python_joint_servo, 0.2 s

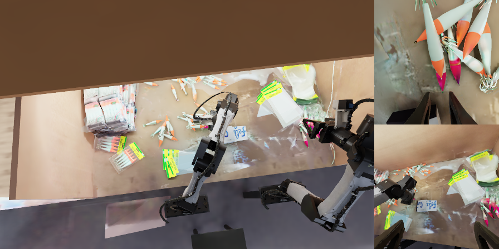R joints -27 73 116 -94 -31 -9, 232 -254 414, 72 20 -66, 1 -96 -28, 93. L joints -31 127 101 -71 -16 -112, 363 67 43, 4 29 -96, 99 -16 -1, 26. Camera 37 226 1239, 28 -4 -96, -13 -99 0
right.servo_j([-0.477, 1.266, 2.026, -1.638, -0.535, -0.163])
right.gripper.move(0.093)
left.servo_j([-0.542, 2.218, 1.767, -1.246, -0.273, -1.962])
left.gripper.move(0.026)

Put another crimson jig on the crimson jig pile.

left.servo_j([-0.541, 2.218, 1.761, -1.236, -0.274, -1.965])
